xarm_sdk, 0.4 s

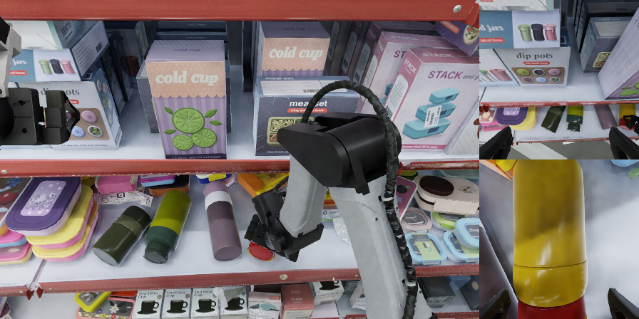R 342 -102 71, 52 2 -85, -35 -90 -24, 93. L 269 271 514, 83 -1 -55, -2 -100 0, 93. Camera -86 3 757, 73 -3 -68, -3 -100 1
right.set_servo_cartesian([342.0, -102.0, 71.1, -164.3, -27.7, -28.8])
right.set_gripper_position(850)
left.set_servo_cartesian([269.1, 270.5, 514.2, 179.8, -56.4, -0.7])
left.set_gripper_position(850)

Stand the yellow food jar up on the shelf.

right.set_servo_cartesian([359.1, -96.2, 56.4, -162.1, -28.2, -29.3])
